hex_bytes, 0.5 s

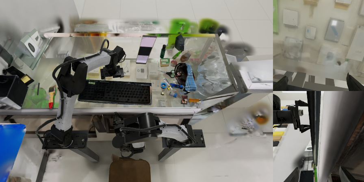R -97 884 327, -32 9 94, 3 100 -8, 61. L -137 874 587, -7 99 15, 98 4 18, 92. Camera 890, 2 87 49, 100 -2 0

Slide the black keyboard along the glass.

7F87F780A7FB8098085616627407D37FF76A802000
